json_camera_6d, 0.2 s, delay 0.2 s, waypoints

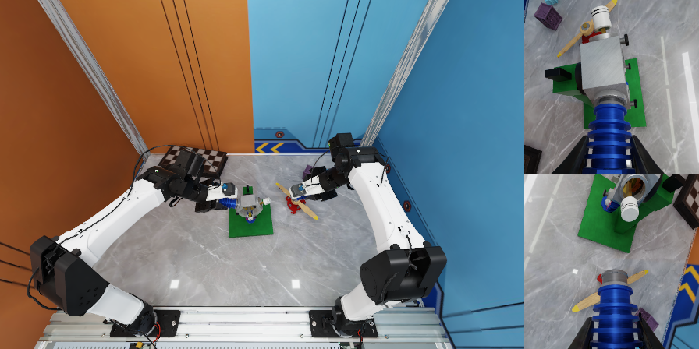R 146 58 683, -47 37 80, -32 -92 23, 40. L -129 95 699, 60 37 71, -2 90 -45, 39. Camera 796, -1 -64 -77
{"right": {"position": [0.146, 0.058, 0.683], "rotation": [-0.824, 0.148, -0.547, -0.320, -0.918, 0.234], "gripper": 0.040}, "left": {"position": [-0.129, 0.095, 0.699], "rotation": [0.798, -0.252, -0.548, -0.023, 0.895, -0.445], "gripper": 0.039}}

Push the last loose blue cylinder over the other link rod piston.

{"right": {"position": [0.146, 0.058, 0.683], "rotation": [-0.823, 0.147, -0.549, -0.320, -0.918, 0.235], "gripper": 0.000}, "left": {"position": [-0.125, 0.098, 0.700], "rotation": [0.823, -0.236, -0.516, -0.023, 0.895, -0.445], "gripper": 0.000}}
